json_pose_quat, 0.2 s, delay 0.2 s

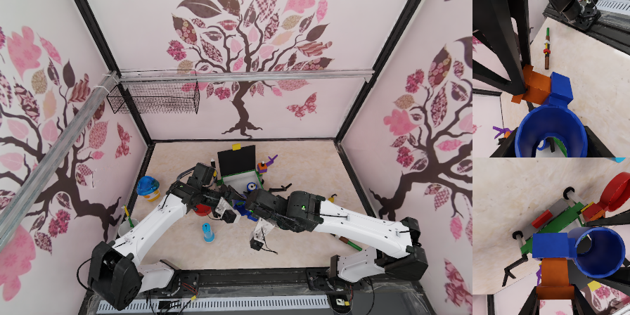R 180 -26 250, 54 21 -81, 25 88 40, 33. L 203 44 223, -4 -85 -52, -58 45 -68, 57. Camera -125 60 888, 64 -1 -77, -3 -100 -1
{"right": {"position": [0.180, -0.026, 0.250], "rotation": [0.258, 0.179, 0.935, 0.163], "gripper": 0.033}, "left": {"position": [0.203, 0.044, 0.223], "rotation": [0.168, 0.257, -0.834, 0.458], "gripper": 0.057}}

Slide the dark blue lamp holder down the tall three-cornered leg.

{"right": {"position": [0.176, -0.021, 0.234], "rotation": [0.252, 0.175, 0.939, 0.155], "gripper": 0.000}, "left": {"position": [0.201, 0.044, 0.223], "rotation": [0.171, 0.257, -0.833, 0.459], "gripper": 0.016}}
